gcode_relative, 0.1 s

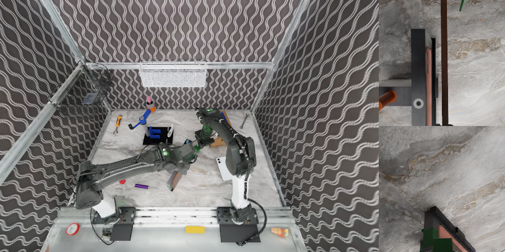R 331 -131 132, -15 19 -97, -84 -54 3, 12. L 200 -32 189, 37 -18 -91, -45 -89 -1, 4. Camera -105 -61 883, 62 0 -79, 0 -100 1

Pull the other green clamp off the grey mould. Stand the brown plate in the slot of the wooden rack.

T1 G91 G1 X-4.6 Y-4.3 Z-3.5 A0.0 B0.1 C-2.5 S0.0
T2 G91 G1 X-2.9 Y-3.4 Z13.6 A0.3 B0.3 C1.1 S0.0
